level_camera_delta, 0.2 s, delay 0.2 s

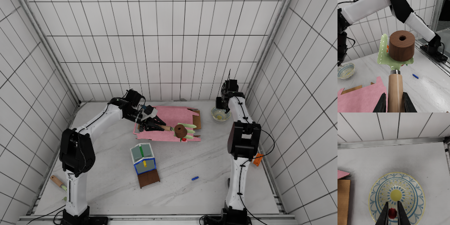R 310 777 730, 4 82 57, 100 0 -8, 11. L -39 649 479, 93 25 -26, -30 12 -95, 23. Camera 898, -1 75 66, 100 1 0

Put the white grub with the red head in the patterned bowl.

R510516502499506499496 L500500500500500500477
